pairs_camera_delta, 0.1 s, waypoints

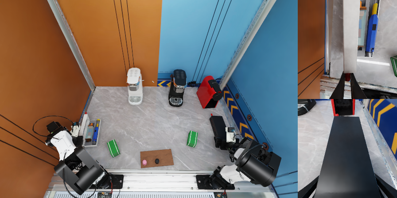R 500 269 901, 2 -20 98, 100 2 -1, 94. L -425 275 795, -10 45 89, 99 -2 12, 12. Camera 877, 0 -64 -76

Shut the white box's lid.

R: position x=+0 y=+0 z=+0 rotation rx=-0.4 ry=+0.2 rz=-0.1 grip=-1 | L: position x=+10 y=-6 z=-5 rotation rx=+1.3 ry=+1.3 rz=-0.4 grip=-12
